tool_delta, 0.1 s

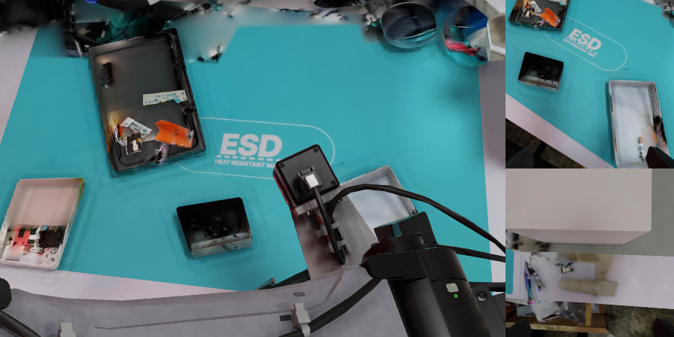R 365 387 257, 1 89 46, 100 2 -6, 92. L -9 609 233, -25 71 66, 92 -5 39, 86. Camera 703, -10 88 46, 99 11 0

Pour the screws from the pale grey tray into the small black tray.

R500500500 L516483487500502501501
